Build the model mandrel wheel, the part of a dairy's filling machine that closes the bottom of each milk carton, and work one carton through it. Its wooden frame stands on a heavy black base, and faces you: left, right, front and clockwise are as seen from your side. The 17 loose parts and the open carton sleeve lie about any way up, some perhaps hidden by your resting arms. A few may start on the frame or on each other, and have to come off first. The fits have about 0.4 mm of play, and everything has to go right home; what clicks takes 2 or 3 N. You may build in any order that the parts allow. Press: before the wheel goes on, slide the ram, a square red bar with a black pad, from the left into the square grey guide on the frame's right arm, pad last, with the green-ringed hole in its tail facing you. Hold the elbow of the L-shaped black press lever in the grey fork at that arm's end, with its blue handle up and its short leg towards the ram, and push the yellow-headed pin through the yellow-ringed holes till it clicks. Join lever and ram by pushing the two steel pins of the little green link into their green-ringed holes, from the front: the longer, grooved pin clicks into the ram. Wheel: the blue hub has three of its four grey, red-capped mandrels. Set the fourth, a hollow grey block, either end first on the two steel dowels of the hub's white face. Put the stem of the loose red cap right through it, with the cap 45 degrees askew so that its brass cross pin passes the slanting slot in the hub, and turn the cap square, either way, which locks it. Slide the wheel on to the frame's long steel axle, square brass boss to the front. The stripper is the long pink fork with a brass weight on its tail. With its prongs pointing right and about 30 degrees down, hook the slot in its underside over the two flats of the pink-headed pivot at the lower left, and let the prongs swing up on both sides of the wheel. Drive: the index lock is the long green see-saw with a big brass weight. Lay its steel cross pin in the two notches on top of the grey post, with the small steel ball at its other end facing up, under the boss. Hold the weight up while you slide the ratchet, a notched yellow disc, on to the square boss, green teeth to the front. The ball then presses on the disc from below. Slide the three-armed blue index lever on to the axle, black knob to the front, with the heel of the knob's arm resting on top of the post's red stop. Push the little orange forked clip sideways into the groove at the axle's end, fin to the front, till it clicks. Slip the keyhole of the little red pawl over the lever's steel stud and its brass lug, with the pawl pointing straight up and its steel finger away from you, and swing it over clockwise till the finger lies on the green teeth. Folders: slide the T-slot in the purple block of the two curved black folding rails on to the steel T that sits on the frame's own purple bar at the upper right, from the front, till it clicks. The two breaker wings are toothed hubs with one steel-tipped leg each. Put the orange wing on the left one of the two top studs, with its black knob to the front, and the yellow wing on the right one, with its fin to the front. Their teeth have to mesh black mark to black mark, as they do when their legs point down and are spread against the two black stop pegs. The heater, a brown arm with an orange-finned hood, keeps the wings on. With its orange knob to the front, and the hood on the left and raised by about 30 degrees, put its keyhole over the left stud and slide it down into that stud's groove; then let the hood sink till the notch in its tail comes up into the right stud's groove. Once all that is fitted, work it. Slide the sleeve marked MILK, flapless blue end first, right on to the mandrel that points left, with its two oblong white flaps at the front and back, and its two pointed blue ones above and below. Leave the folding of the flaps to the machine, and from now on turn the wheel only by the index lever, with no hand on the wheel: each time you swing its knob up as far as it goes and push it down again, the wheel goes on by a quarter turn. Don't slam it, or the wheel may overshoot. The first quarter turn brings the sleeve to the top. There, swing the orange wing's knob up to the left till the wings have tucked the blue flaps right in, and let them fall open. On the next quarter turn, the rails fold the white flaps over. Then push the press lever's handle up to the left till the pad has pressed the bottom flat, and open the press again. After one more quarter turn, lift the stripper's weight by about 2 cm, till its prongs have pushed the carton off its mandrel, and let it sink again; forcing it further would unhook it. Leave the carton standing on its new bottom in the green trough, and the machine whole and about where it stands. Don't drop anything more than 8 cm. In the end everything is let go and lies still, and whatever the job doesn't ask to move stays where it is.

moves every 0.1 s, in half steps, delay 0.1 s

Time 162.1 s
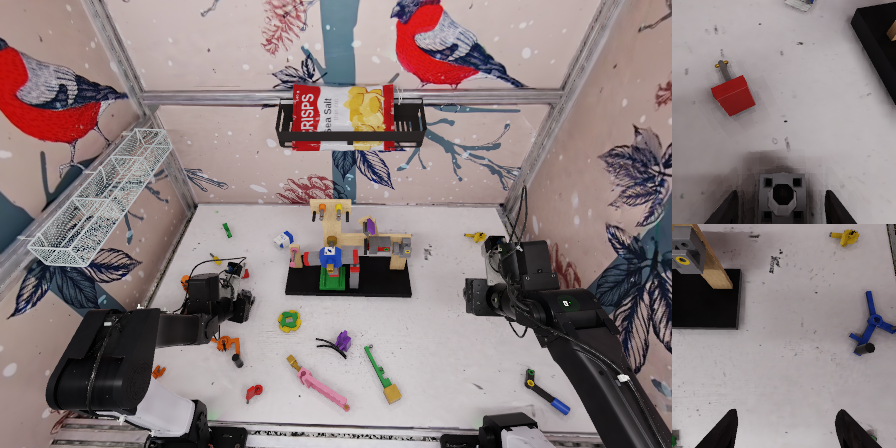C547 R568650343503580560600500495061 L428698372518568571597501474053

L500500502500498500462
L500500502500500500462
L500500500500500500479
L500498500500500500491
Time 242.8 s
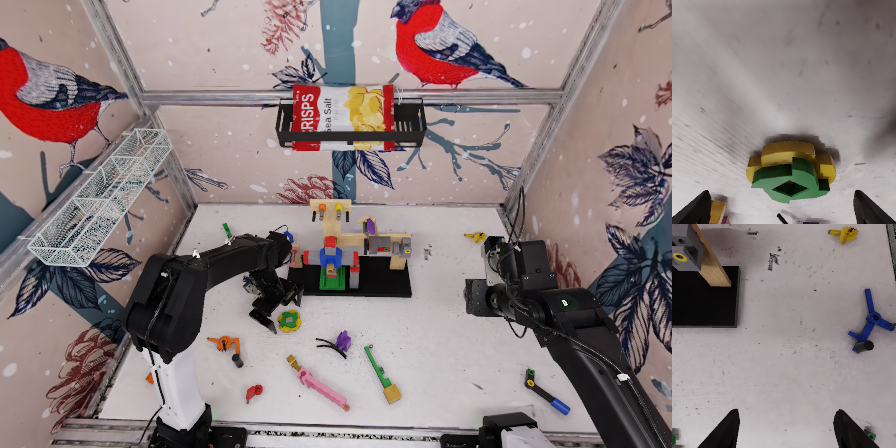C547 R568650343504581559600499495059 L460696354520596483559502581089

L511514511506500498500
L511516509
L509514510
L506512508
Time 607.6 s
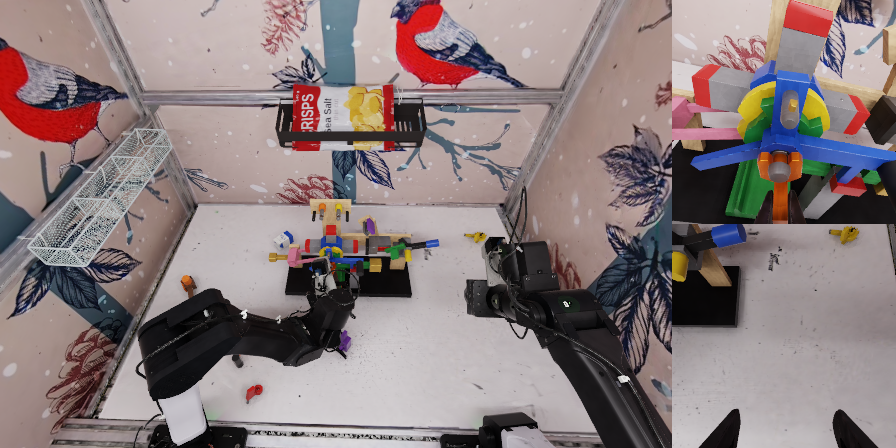C547 R569650342503581559600500495058 L491670372506523597598478499007

L483368517532480456494
L483368517532482456494
L483368517532482456494
L483368517532482456494
L483368517532480456494
L485376515530482458494
L485384515528484460494
L487392515526484465494
L487400513524486467494
L489408513522486469494
L489416511520488471494
L491422511519488475494
L490430509517490477494
L492438508515490479494
L492446506513492481494
L494454506511492483494
L494462506509494487494
L496470504507494490494
L496476504506496492494
L498484502504496494494
L498490502504498496494
L498482502506496494494
L496474504507496490494
L494466504509494487494
L494458506511492485494
L494460506511492485494
L492452506513492481494
L492444508515490479494
L490436509517490477494
L488428509519488475494
L488428509519488475494
L489420511520488471494
L487414511522486469494
L487406513524484467494
L485398513526484463494
L485390513530482460494
L483382515532480458494
L481376515534480456494
L481368517536478452494
L481368517536478452494
L479360517535478450494
L479354517537476448494
L477348517539476448494
L477342519539476446494
L475340517539476446494
L475338517539476446494
L475338517539476446494
L475338517539476446494
L475338517539476446494
L475338517539476446494
L477342517539476446494
L477344517541476444494
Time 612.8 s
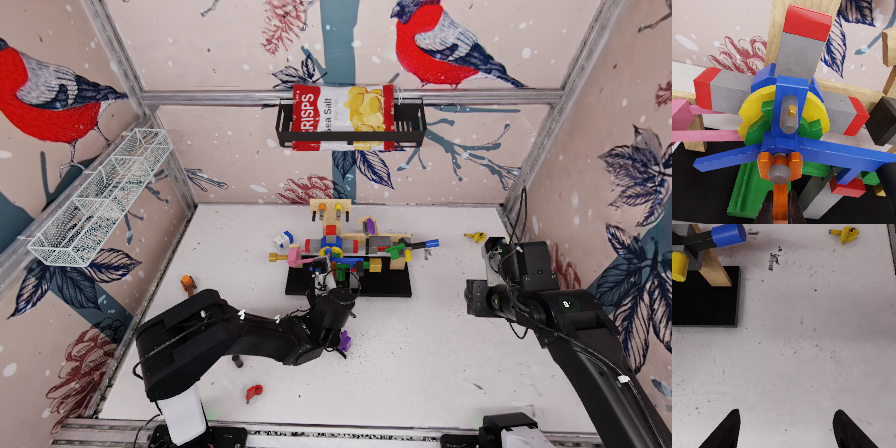C547 R569650342503581559600500495058 L491670372505524597598480500007

L479346517541478444494
L479346517541478444494
L479348517541478444494
L479348517541478444494
L479348517541478444494
L479348517541478444494
L479348517541478444494
L479348517541478444494
L479348517541478444494
L479348517541478444494
L479348517541478444494
L479348517541478444494
L479348517541478444494
L479348517541478444494
L479348517541478444494
L479348517541478444494
L479348517541478444494
L500500500500500500494
hold
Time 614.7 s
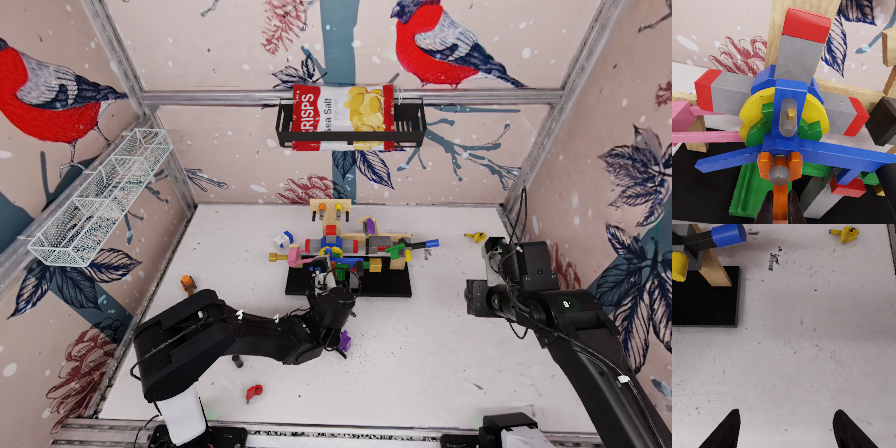C547 R569650342503581559600500495058 L491669372505524597598480500007

L498484502
L498484502504498494494
L498484502506498492494
L498484504505498490494
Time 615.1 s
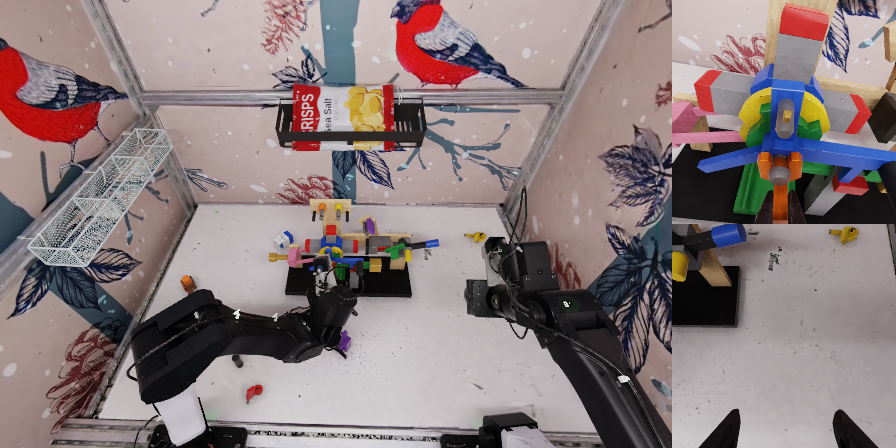C547 R569650342503581559600500495058 L491669372504527596599484500007

L500484504507498490494
L500484504507498490494
L500490502506500492494
L500496502504500496494
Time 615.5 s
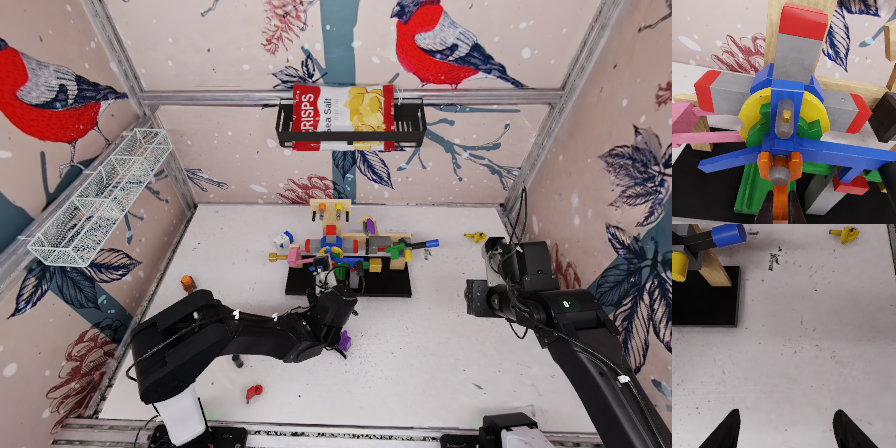C547 R569650342503581559600500495058 L491669372504527596599484500007

L500498500
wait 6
L500504500502500498494
L500512498500502500494
L500516496498502502494
L500522494496502504494
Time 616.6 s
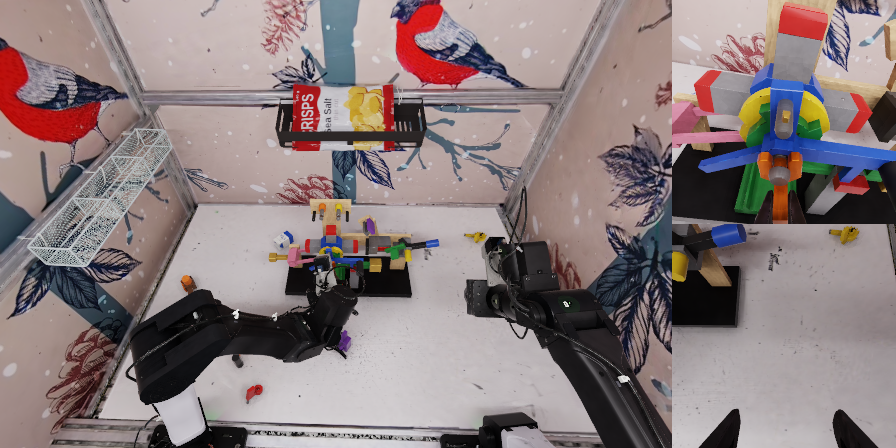C547 R569650342503581559600500495058 L491669372504527596599485500007

L498522494
L498528494496504504494
L498534492494504506494
L498534492494504506494
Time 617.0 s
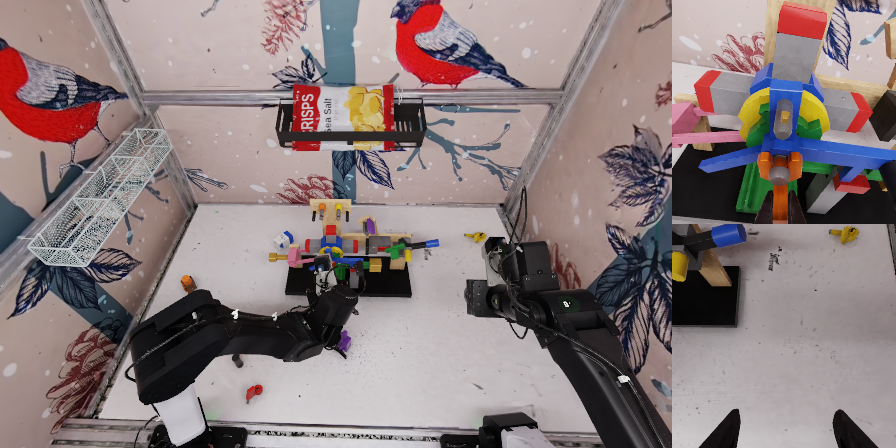C547 R569650342503581559600500495058 L491669372504528596599485500007

L498534492494504506494
L498534492494504506494
L498534492494504506494
L498534492496504506494
L498534492496504506494
L498534492496504506494
L498534492496504506494
L498532492496504506494
L498534492496504506494
L498532492496504506494
L498534492496504506494
L498532492496504506494
L498534492496504506494
L498534492496504504494
L498532492496504506494
L498534492496504506494
L498534492496504506494
L498534492496504506494
L498534492496504506494
L498534492496504506494
L498534492496504506494
L498534492494504506494
L498534492496504506494
L498534492496504506494
L498534492496504504494
L498534492496504506494
L498534492496504506494
L498534492496504504494
L498532492496504504494
L498532492496504506494
L498534492496504506494
L495548486491504511494
L491560482489504515494
L489568479485506519494
L489568479485506519494
L487576477483506521494
L485582475483506523494
L485586473481506525494
L482592471479506527494
L480598469478506529494
L478604465476508531494
L478604465476508531494
L478604465476508531494
L478604465476508531494
L478604465476508531494
L476602467478506531494
L476600471476506531494
L474598471476504533494
L474598471476504535494
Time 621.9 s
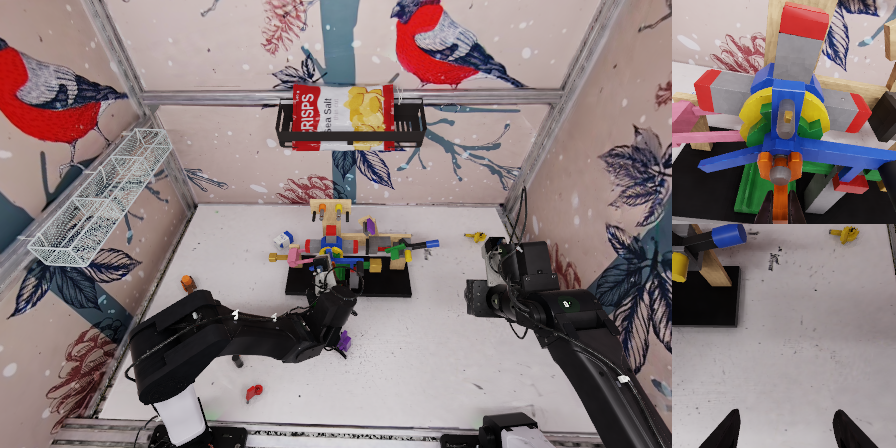C547 R569650342503581559600500495058 L491669371505527596599484500007

L474598471476504535494
L481580477481504527494
L487560483485502521494
L487560483485502521494
L487562483485502521494
L487562483485502521494
L485562483485502521494
L487562483485502521494
L487562483485502521494
L487562483485502521494
L487562483485502521494
L489546489489502517514
L494530492493502510508
L494530492493502510522
L497536490491504513514
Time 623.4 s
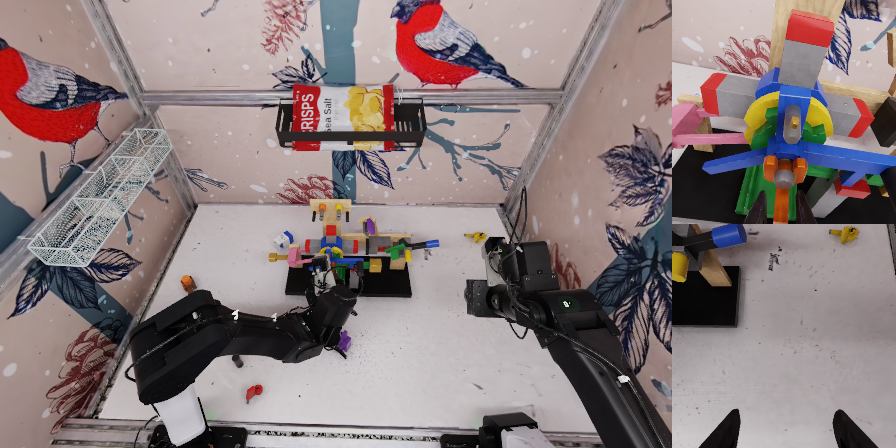C547 R569650342503581559600500495058 L490669372503525597598482502019

L499540490489506515509
L501542488487508515500
L503544488487510517500
L503544488487510517500
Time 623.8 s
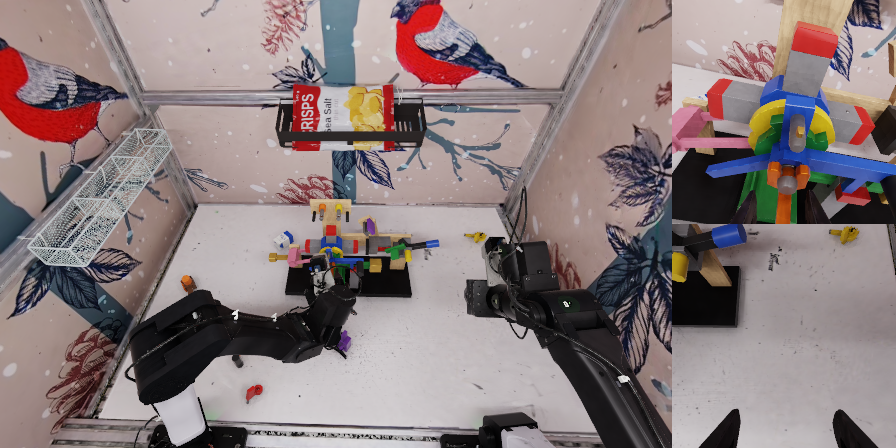C547 R569650342503581559600500495058 L490668372502524597598481503030

L503546478487510517506
L502546468487510517506
L499546450487510517500
L499548440485508517500
L495548448485508519500
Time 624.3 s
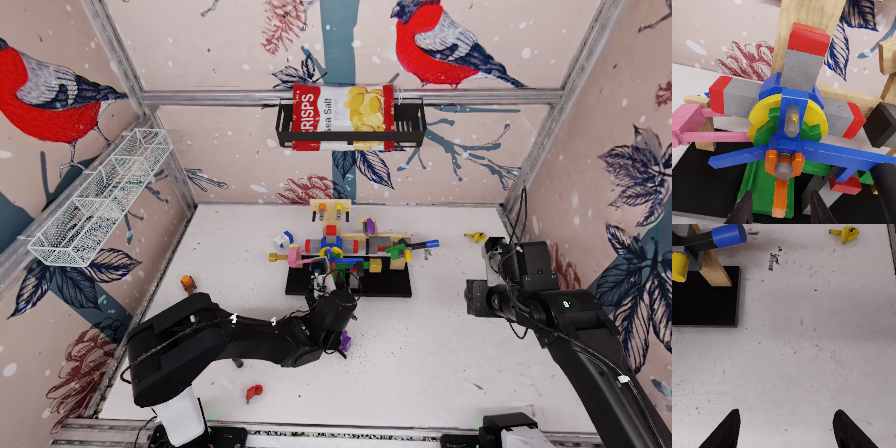C547 R569650342503581559600500495058 L490667369503523597598480502035

L494552454485506521500
L488558459483506523500
L488560459483506525500
L490558462483508525500
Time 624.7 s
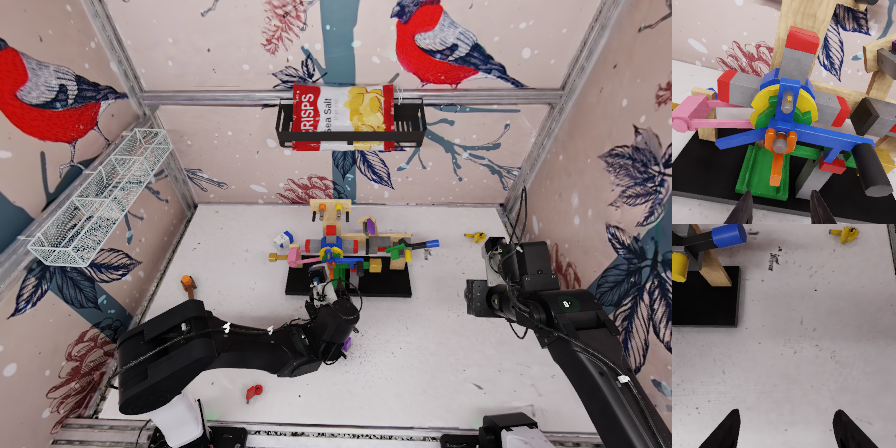C547 R569650342503581559600500495058 L491666363503523597597478502035

L488558465485508525500
L491558472485508525500
L491558472485508525500
L493554472485508525500
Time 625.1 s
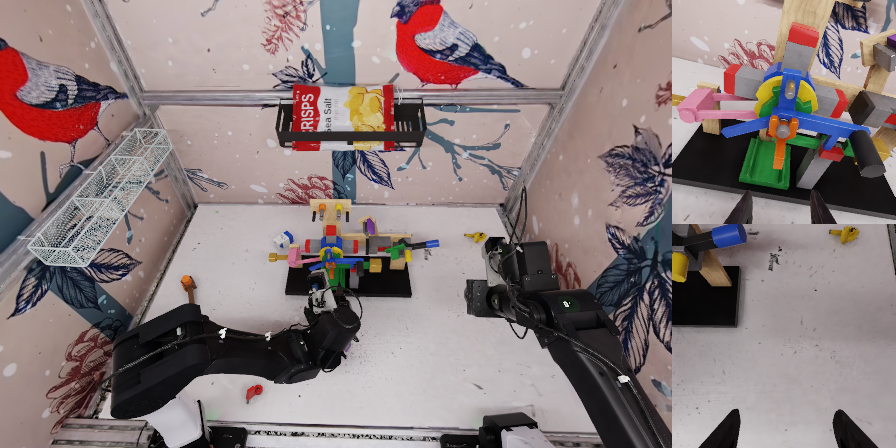C547 R569650342503581559600500495058 L491666360503523597597478502035

L490554470485508525500
L491554474485508525500
L491556480485508527500
L491556482483508527500
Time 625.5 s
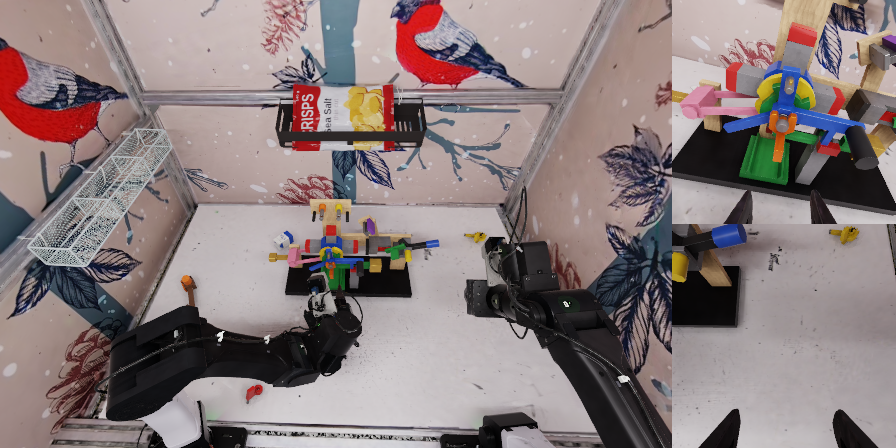C547 R569650342503581559600500495058 L491666358504522597597477502035

L491556484483508527500
L493556484485508527500
L493552484485508525500
L495552486485510525500
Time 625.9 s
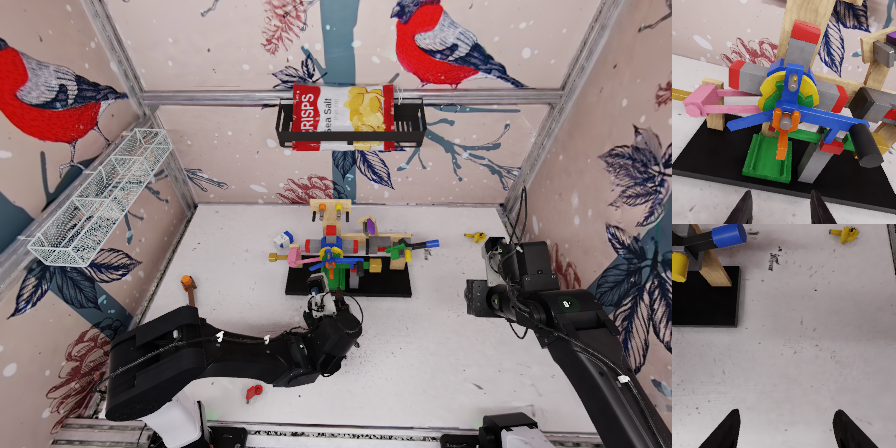C547 R569650342503581559600500495058 L490666358503523597597478503035

L495552486485510525500
L495552486485510525500
L495552486485510525500
L495552486485510525500
L495552486485510525500
L495552486485510525500
L495548486487510523500
L497542488489508519500
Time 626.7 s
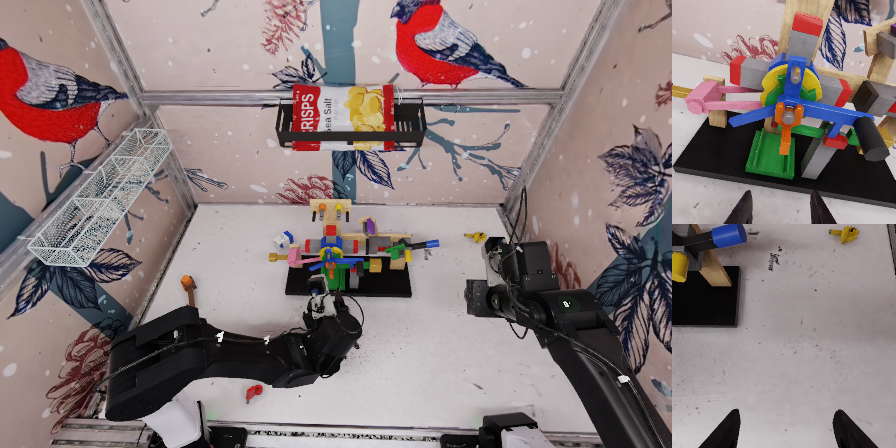C547 R569650342503581559600500495058 L490668357503525597598481502035

L500530492491506515500
L500522496493504512500
L500520496495502512500
L500518496495502510500
